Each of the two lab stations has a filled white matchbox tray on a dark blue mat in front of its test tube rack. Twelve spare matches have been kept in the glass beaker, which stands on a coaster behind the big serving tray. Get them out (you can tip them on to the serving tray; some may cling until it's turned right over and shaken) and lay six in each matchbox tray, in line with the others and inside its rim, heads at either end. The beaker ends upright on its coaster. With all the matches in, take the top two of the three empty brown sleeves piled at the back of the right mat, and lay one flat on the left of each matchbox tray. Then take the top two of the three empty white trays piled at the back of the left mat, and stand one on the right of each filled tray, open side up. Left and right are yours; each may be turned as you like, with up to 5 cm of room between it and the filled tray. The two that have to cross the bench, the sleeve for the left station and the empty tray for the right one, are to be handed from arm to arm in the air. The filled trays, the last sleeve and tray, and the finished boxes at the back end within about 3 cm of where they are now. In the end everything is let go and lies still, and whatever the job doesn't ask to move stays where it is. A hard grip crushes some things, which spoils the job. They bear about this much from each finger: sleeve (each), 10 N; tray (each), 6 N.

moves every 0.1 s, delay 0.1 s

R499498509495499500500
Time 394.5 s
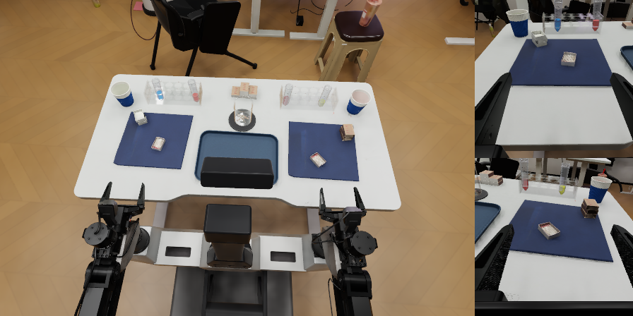C562 R577693327500496600599490499094 L413697332503498600600503497095

R498499518489499500500 L501497500
R495498528484497500500 L501497500
R493494533485496500500 L500498500
R490491535487494500500 L500498500
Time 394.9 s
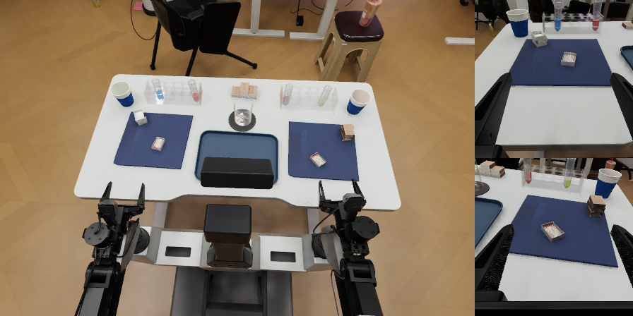C562 R576690336497510599599491504094 L413697332503498600600503497095

R487492534490493501500 L500498500
R484492533492493501500
R484493533493494500500
R481494533495493500500
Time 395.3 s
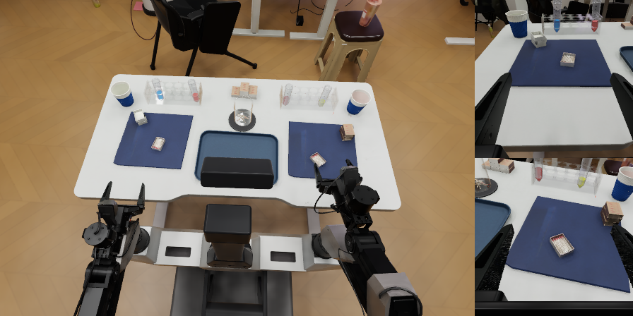C562 R570686351487521597599492515094 L413697332504497600600503496095

R481495532496494501500
R479498531496494501500
R478497531497494500500
R477499531498494500500
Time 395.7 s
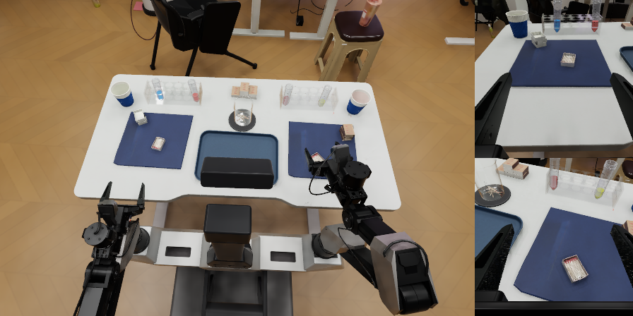C562 R564683362480523595597494522094 L413697332504497600600503496095

R477500531498494501500
R475503529498494501500
R474504528498494501500
R473506527498494501500
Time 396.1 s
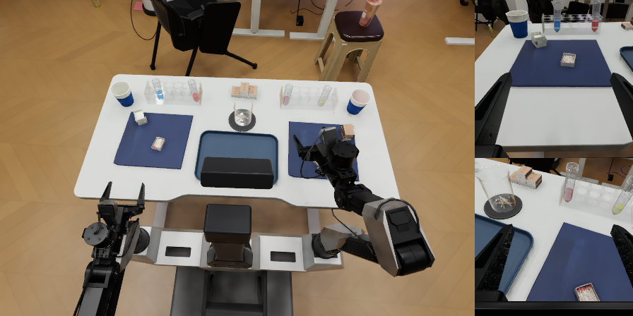C562 R555683373472523593595495530094 L413697332504497600600503496095

R472507527499494501500
R471510525499494500500
R471512524499494500500
R470514522499494501500
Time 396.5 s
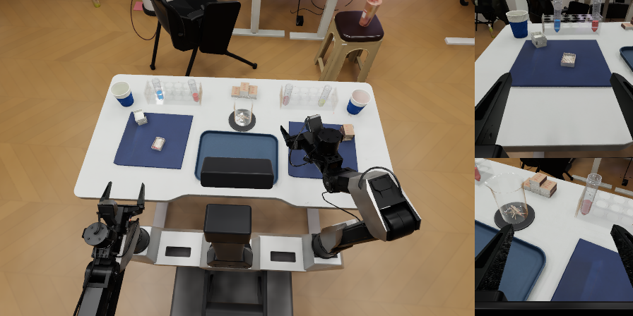C562 R545685384465523591593496537094 L413697332504497600600503496095

R470515522499494501500
R470518520498494500500
R470518519498495500500
R469520516498495501500
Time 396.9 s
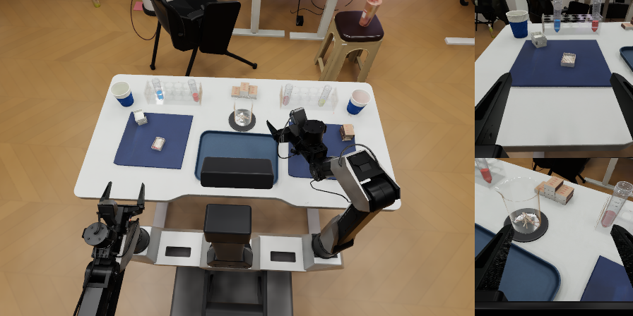C562 R534690392458523588590497544094 L413697332504497600600503496095

R470522515499495501500
R471526513498495500500
R473527512498496500500
R482518507499497500500
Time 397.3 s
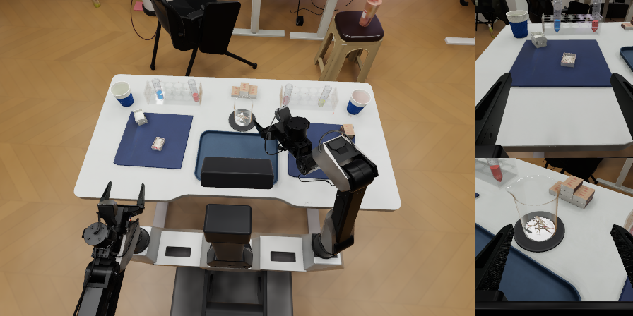C562 R523698398452523585587499549094 L413697332504497600600503496095

R486517504499498500500
R488516504498498500500
R487515504498497500500
R489515503
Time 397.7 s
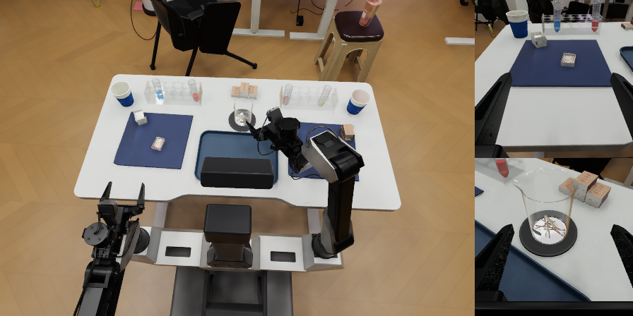C562 R517704401449524583585500552094 L413697332504497600600503496095

R493509501
R495508501
R496507501
R495509501499499499500
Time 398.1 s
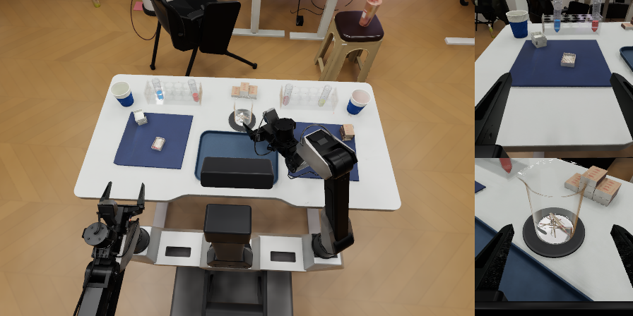C562 R515706401449524582585500553094 L413697332504497600600503496095

R495509501
R495508501
R495508500
R496507500499499500500
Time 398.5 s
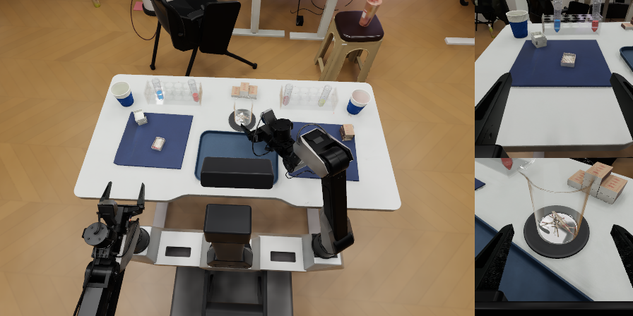C562 R513708402448525582584500554094 L413697332504497600600503496095

R499505500
hold
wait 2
R496505506
R492509512
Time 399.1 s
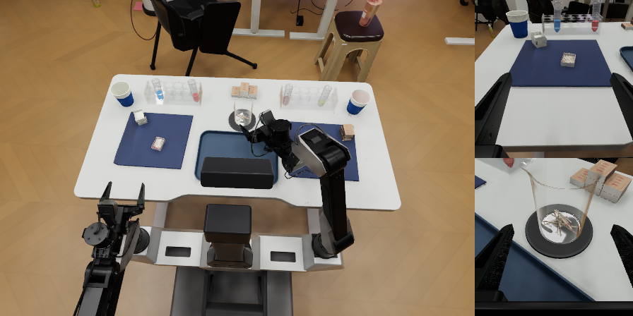C562 R513709402448525582584500554094 L413697332504497600600503496095

R488513519
R486515522
R485512523
R485510523
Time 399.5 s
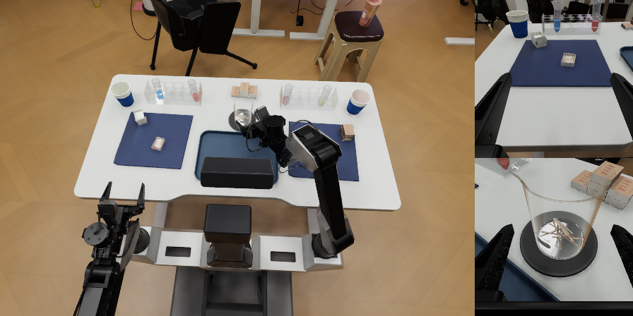C562 R508713411448525581584500554094 L413697332504497600600503496095

R486507520
R487506517
R492504509500500500482
R497502503500500500482
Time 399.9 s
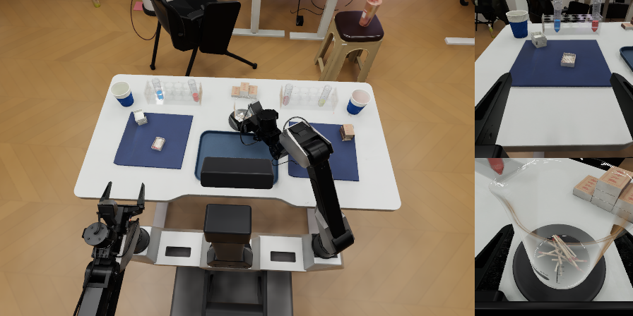C562 R503715417447524581584500555087 L413697332504497600600503496095

R500501500499501500471
R500501500499501499480
R500501500500500499479
R500500500500500500479
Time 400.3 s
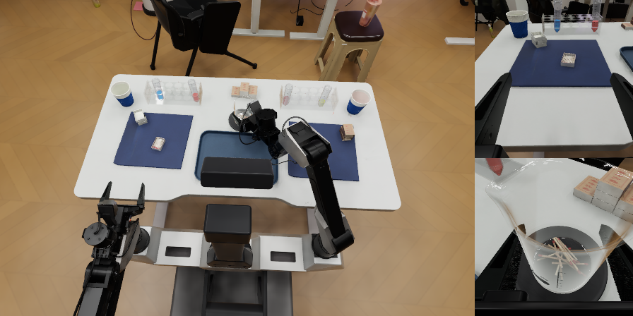C562 R503715417448525582584500554071 L413697332504497600600503496095

R500499500500500500479
R501498500
R501488498501499497490
R502480496503498494490
R502473494507495491490
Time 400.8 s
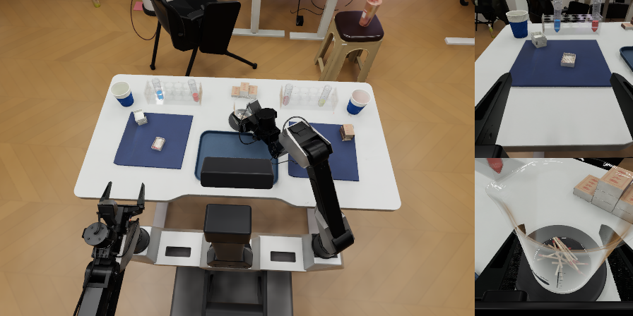C562 R504714416448528581583496555071 L413697332504497600600503496095

R500469493511493490490
R498476493512491489490
R497486492512490488490
R496493493512490488490
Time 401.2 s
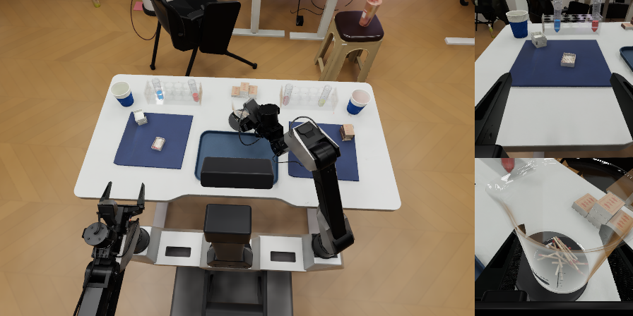C562 R503707414443526578573473563071 L413697332504497600600503496095

R496495493512490488490
R496494493512490488490
R495493493513490489490
R495493493513490490490
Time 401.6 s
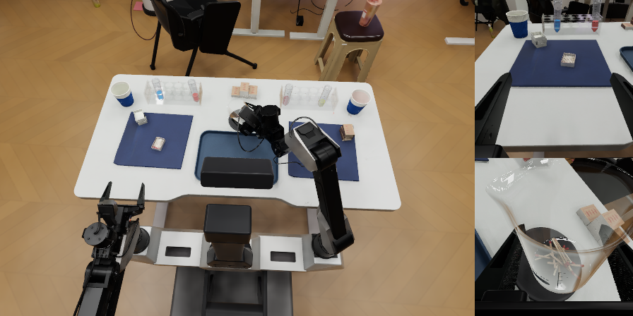C562 R500708410436527572553448567071 L413697332504497600600503496095

R495493493513490490490
R496494493514490490490
R496493493514489490490
R495493493514489490490
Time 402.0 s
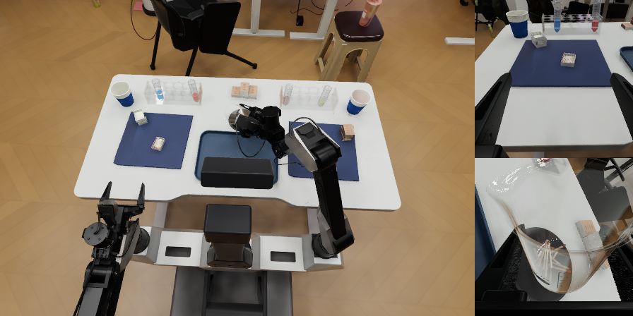C562 R498708407430527566535432564071 L413697332504497600600503496095

R495493494514490490490
R496494494515490491490
R496494493515490491490
R496494493515490491490
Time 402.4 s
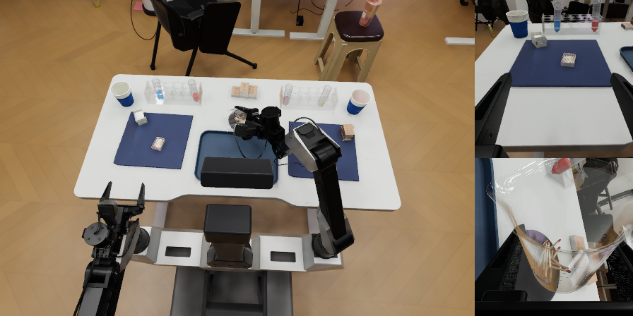C562 R496708404424526560511415552071 L413697332504497600600503496095

R495495493515490491490
R495494493515490492490
R495494493515490493490
R495494493516490493490
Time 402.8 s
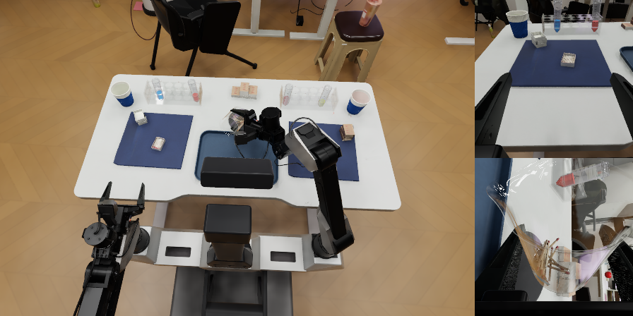C562 R494708401420526554495407537071 L413697332504497600600503496095

R495495493516490493490
R495497492516489493490
R495498492516490493490
R497498496509494496490
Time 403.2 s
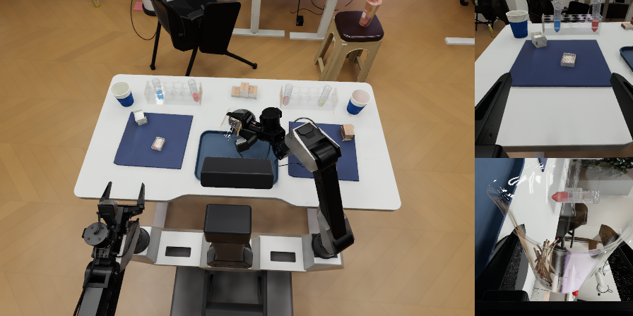C562 R492708398415525547479403513071 L413697332504497600600503496095

R497497496510494496490
R496496496515491495490
R495496495516490495490
R495496495516490495490
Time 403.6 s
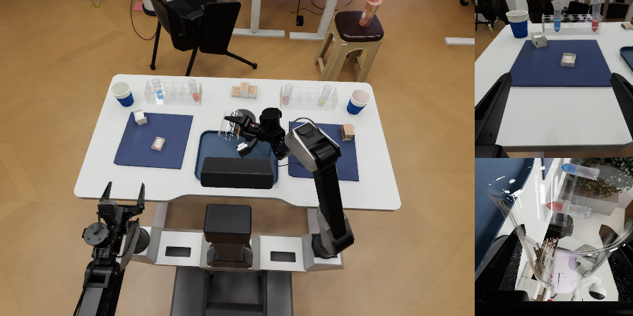C562 R490709396412525541470405493071 L413697332504497600600503496095

R497496497510494497490
R498496498508496497490
R497497497511494496490
R498495498508496499490
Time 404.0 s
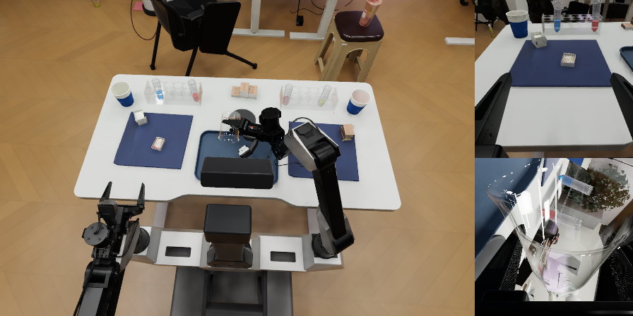C562 R489709394411526537465409479071 L413697332504497600600503496095

R499495501503499501490
R500496501
R500497501
R500496501
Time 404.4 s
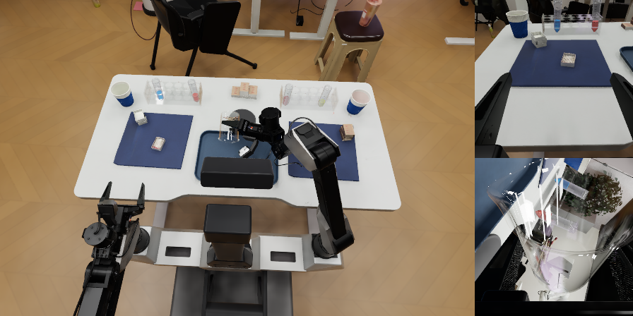C562 R489709394411525537465409478071 L413697332504497600600503496095

R500496501
R500496501
R500497500
R500497500
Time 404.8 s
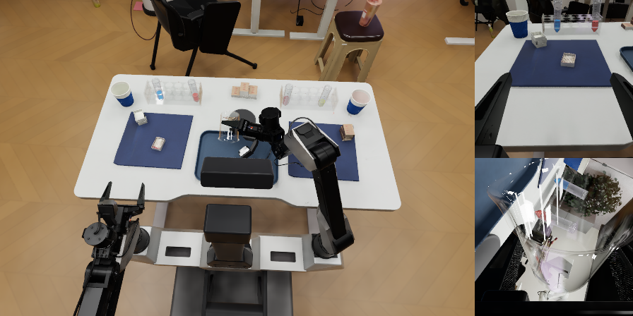C562 R489708394410524537466409477071 L413697332504497600600503496095

hold
hold
R507499489
R514499477
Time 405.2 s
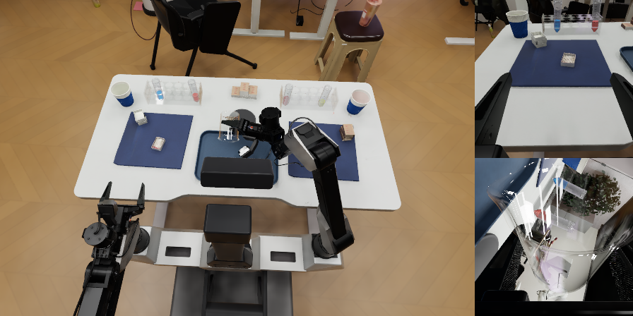C562 R490708393410524537466409477071 L413697332504497600600503496095

R522500491
R526501511
R528502506
R524502487
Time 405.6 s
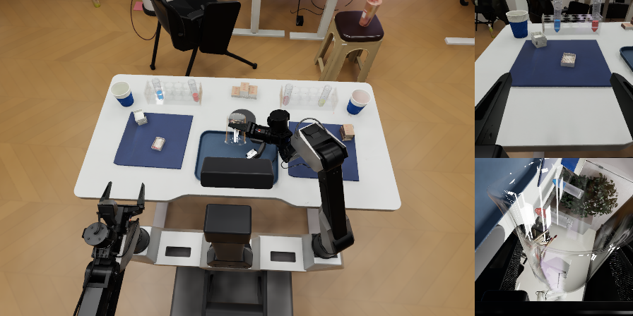C562 R499707392410523538467409477071 L413697332504497600600503496095

R522502491
R525500511
R527501506
R524502487499502500490
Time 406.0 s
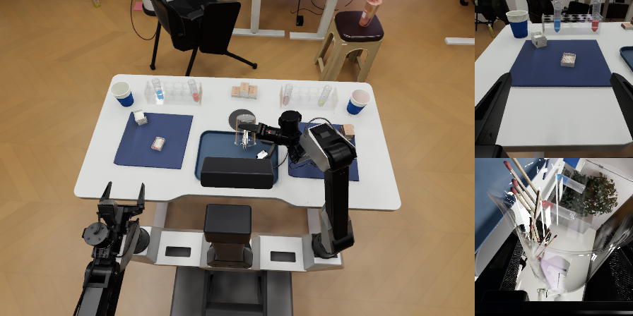C562 R508707391410523538466409476071 L413697332504497600600503496095

R518502483497500500490
R516501495496501501490
R508501489497502500490
R499502474
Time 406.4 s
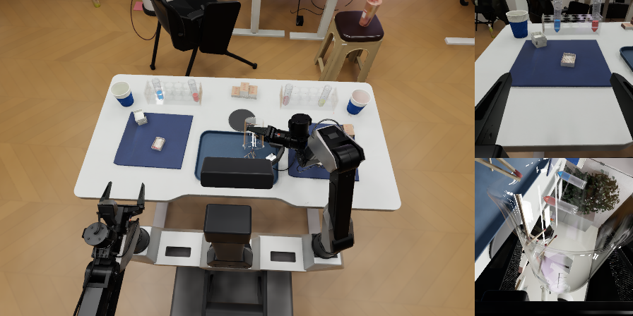C562 R513707386411524538467408480071 L413697332504497600600503496095

R494501481498500500490
R496501498497500501490
R489502496
R480503484
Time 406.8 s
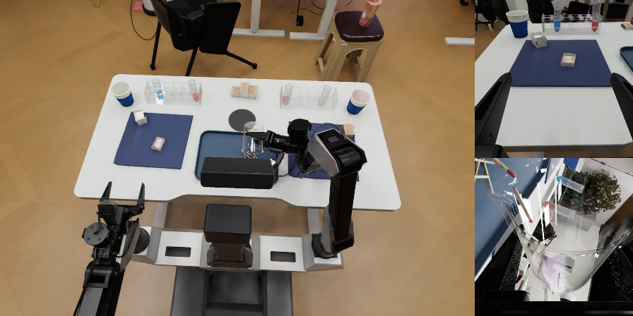C562 R511706382411523539468407481071 L413697332504497600600503496095

R475504492500498499490
R478505510
R478502506
R475504487
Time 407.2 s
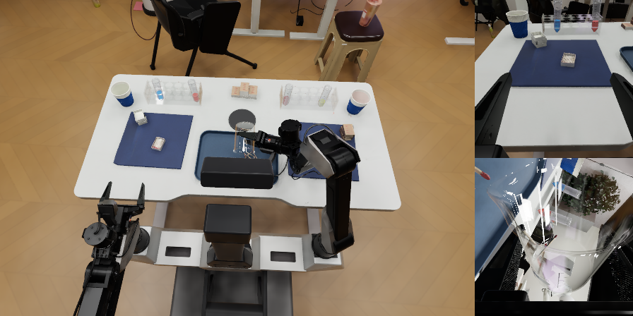C562 R502707383411524539467408481071 L413697332504497600600503496095

R474504491500498500490
R478502511
R479502506
R475504487
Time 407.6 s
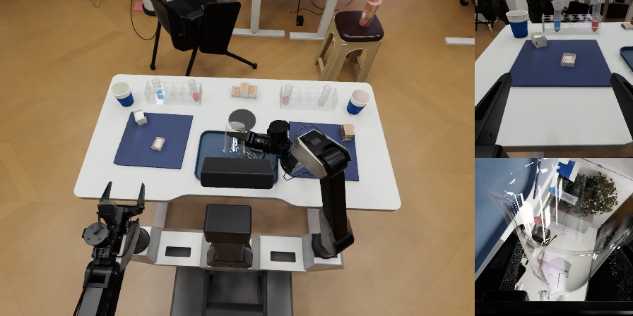C562 R493706383411523539468408480071 L413697332504497600600503496095

R474504491500498499490
R477503510
R479502507
R476505488
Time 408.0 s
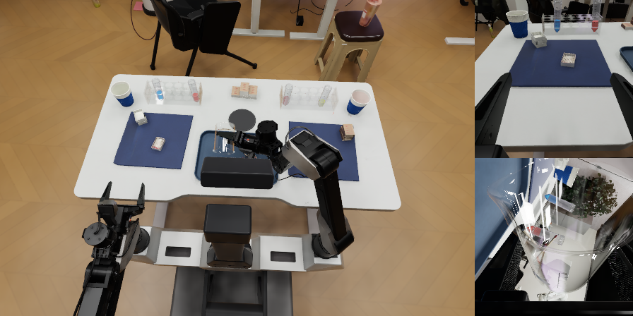C562 R484706382410523538468408479071 L413697332504497600600503496095

R475504493500499498490
R477503510
R483501515502500499490
R485504504504500498490
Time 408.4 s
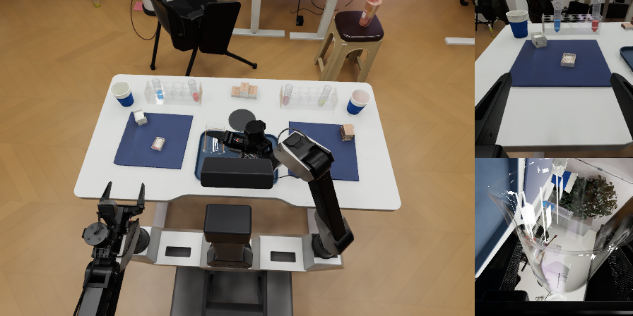C562 R475706382410523536467408477071 L413697332504497600600503496095

R495506511503499498490
R502503524
R504503522503500498490
R500504511506501497490
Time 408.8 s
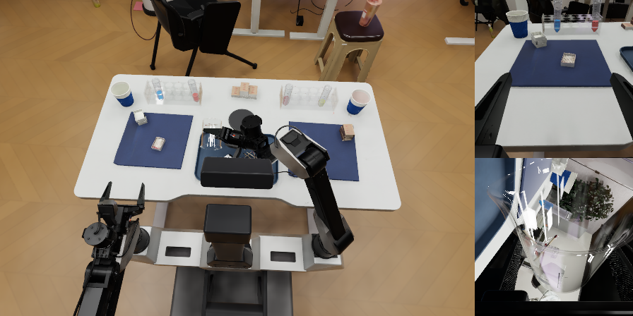C562 R475706389410523537466410473071 L413697332504497600600503496095

R504506510505499497490
R512504520504498497490
R519502511507499497490
R520499494510500496490
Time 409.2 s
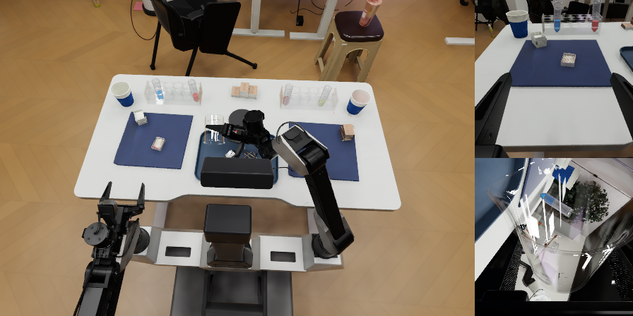C562 R480707392410524537462416462071 L413697332504497600600503496095

R518498497507498496490
R518496514505498498490
R520495510508499497490
R520496493510499496490
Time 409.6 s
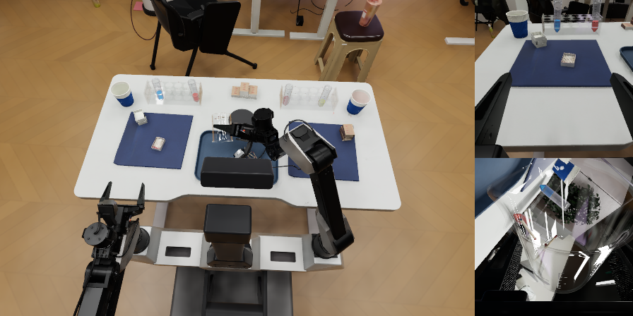C562 R486705394410524537460421453071 L413697332504497600600503496095

R519495496509498496490
R520493512509498498490
R519494509510499499490
R516494496511499499490
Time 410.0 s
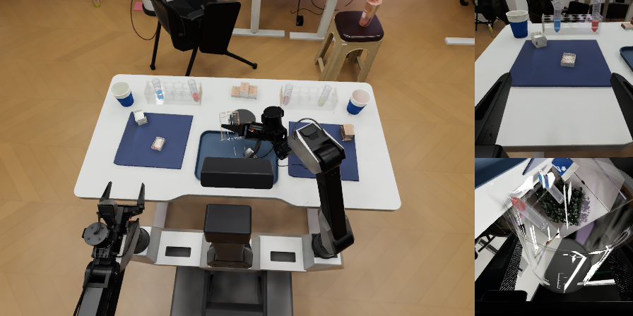C562 R493702393410521538459432440071 L413697332504497600600503496095

R511494482511498500490
R509492480512497500490
R515493495513497500490
R521494511512498500490
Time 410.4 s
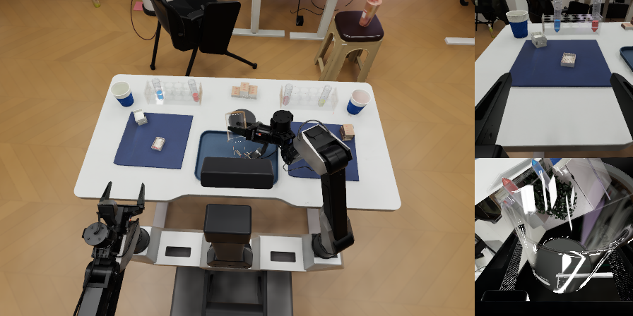C562 R496699387408516535462442428071 L413697332504497600600503496095

R518497515507501500490
R513499500507501500490
R507499485510499500490
R507501480509499500490
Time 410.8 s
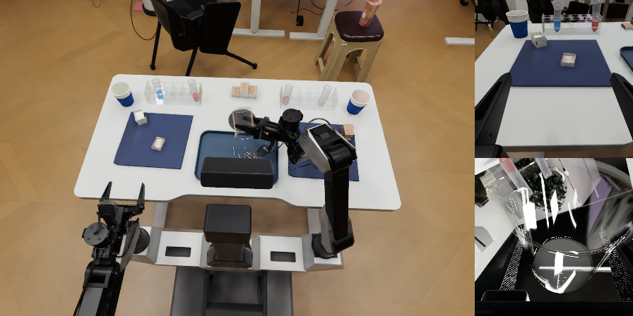C562 R502697389408511538461453421071 L413697332504497600600503496095

R506499484507499500490
R505500495503499500490
R504500504
R503501509
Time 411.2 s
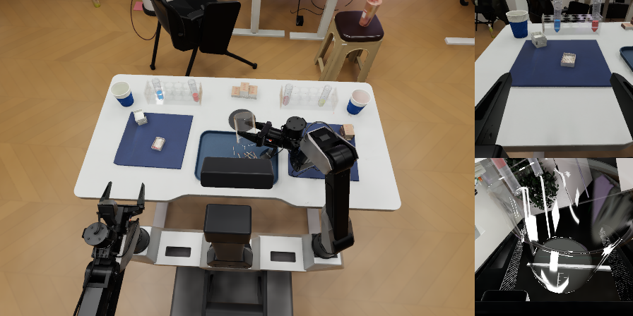C562 R503696385407508537464458417071 L413697332504497600600503496095

R503503510
R503504509
R503505508
R503504508
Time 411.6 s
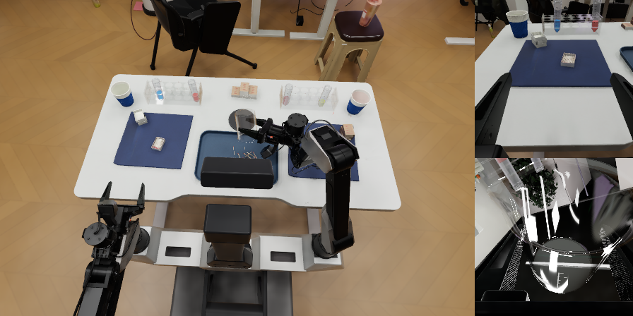C562 R505695388407508537463458417071 L413697332504497600600503496095

R502504505
R501504503
R501504501
R501504501
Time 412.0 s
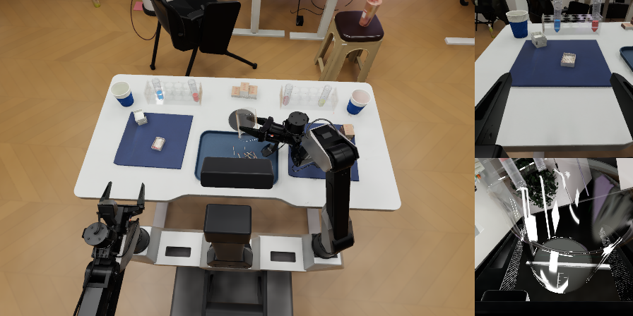C562 R505695389407508537463458417071 L413697332504497600600503496095

R501504501
R500504501
R500503501
R500502501
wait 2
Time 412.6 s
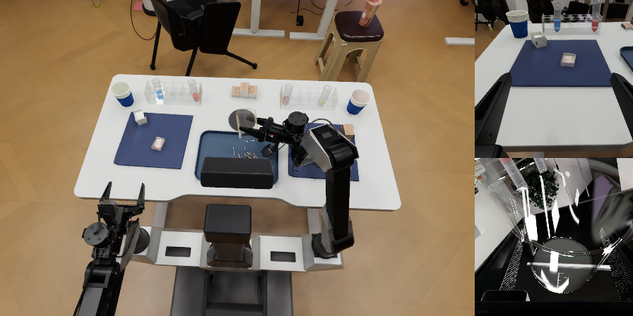C562 R505696389407508537463457417071 L413697332504497600600503496095

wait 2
R500501502496502501490
R500501504491504503490
R499502505485505505490
R498503505483505506490
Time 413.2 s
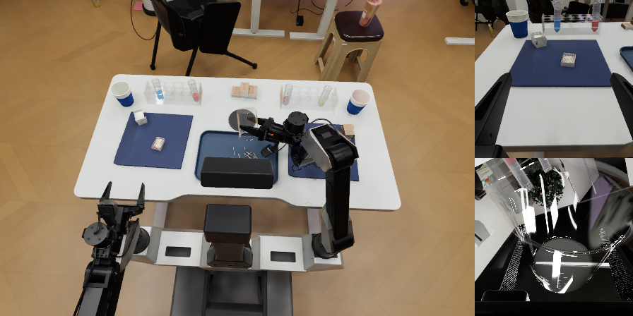C562 R506697391409509541461447425071 L413697332504497600600503496095

R498503505483506506490
R498503505483506506490
R497503504483505507490
R497502504483505507490
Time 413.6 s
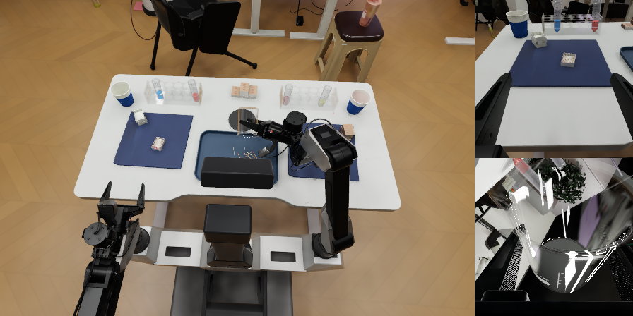C562 R506698394412511547462424447071 L413697332504497600600503496095

R497503505483506507490
R497503506483506507490
R497503506483506508490
R497503507483506508490
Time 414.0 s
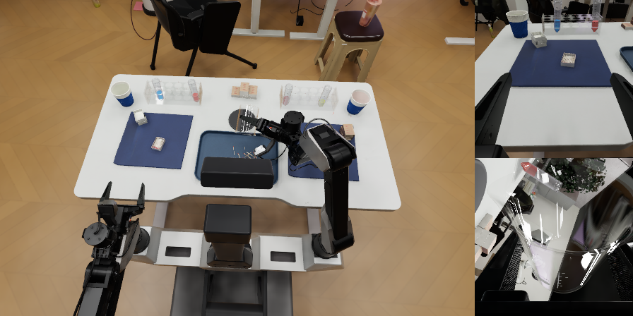C562 R506699396415512552467411467071 L413697332504497600600503496095

R497504506484506508490
R497503506484506508490
R497503505484506508490
R497502506484506509490
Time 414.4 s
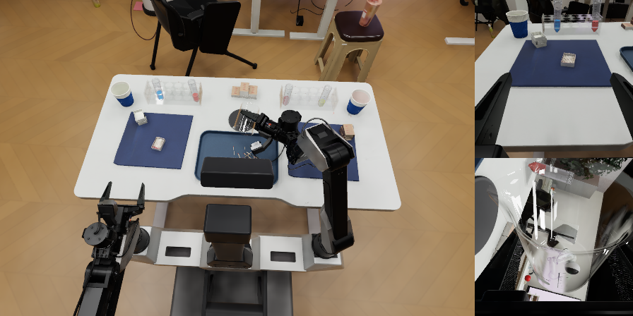C562 R505701399419514556477403492071 L413697332504497600600503496095

R497503506484507509490
R497503506485507509490
R497503505485506510490
R497502505485506510490
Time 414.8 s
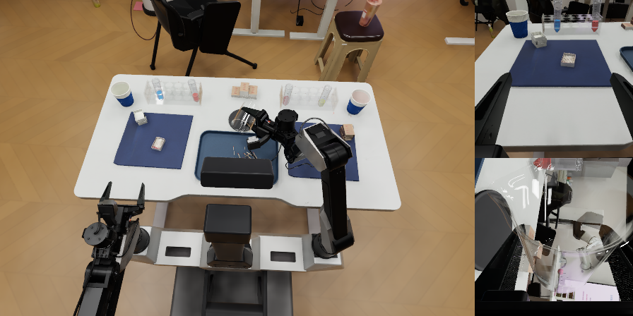C562 R505702402422516561492401515071 L413697332504497600600503496095

R498503505485507510490
R497503505485507510490
R497503505485507510490
R497502506485507510490
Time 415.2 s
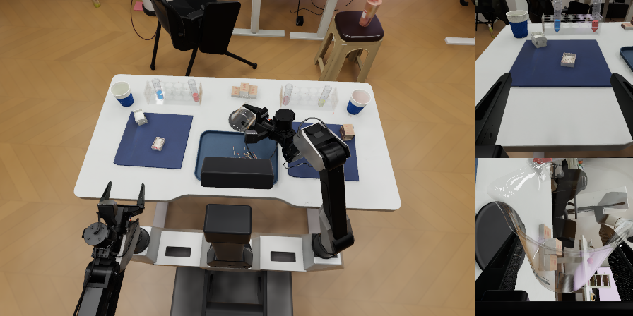C562 R505703405427518565510407536071 L413697332504497600600503496095

R497502505486507510490
R497502505487507511490
R497503505487507512490
R497503506486507512490
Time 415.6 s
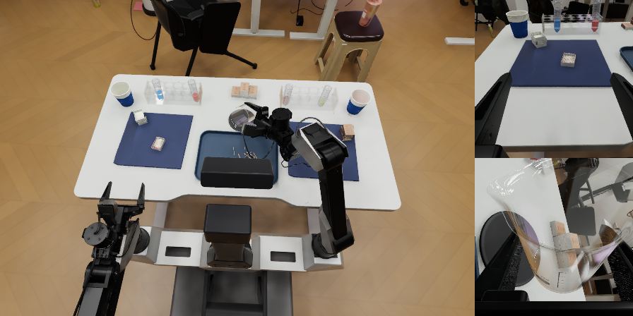C562 R505704407431519570529419551071 L413697332504497600600503496095

R497503506486507511490
R497502506487507511490
R497502506487507512490
R497502506487508512490
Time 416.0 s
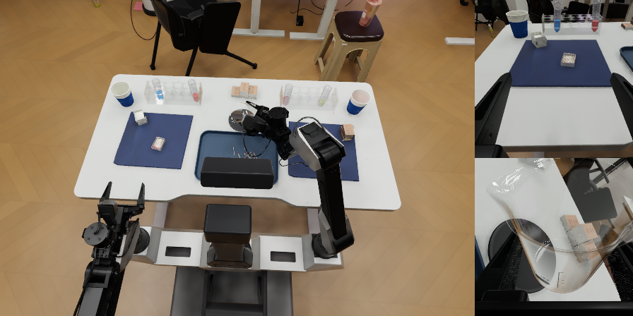C562 R505706410435521573548437561071 L413697332504497600600503496095

R497503507487508512490
R496503506487507512490
R497503506488507513490
R497502505489508513490
